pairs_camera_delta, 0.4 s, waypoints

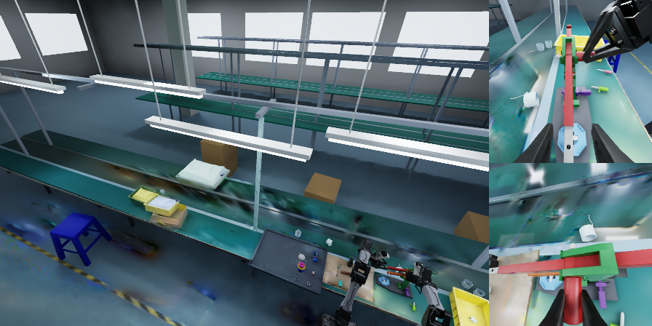R 1167 799 1624, 17 19 97, 90 36 -23, 18. L 1048 763 1703, 87 47 -14, -39 49 -78, 43. Camera 1754, 0 -84 -54

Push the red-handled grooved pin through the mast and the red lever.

R: position x=+5 y=-13 z=-1 rotation rx=+4.0 ry=-0.8 rz=+0.7 grip=-4 | L: position x=-2 y=-7 z=-3 rotation rx=+0.5 ry=+0.4 rz=-0.1 grip=+1
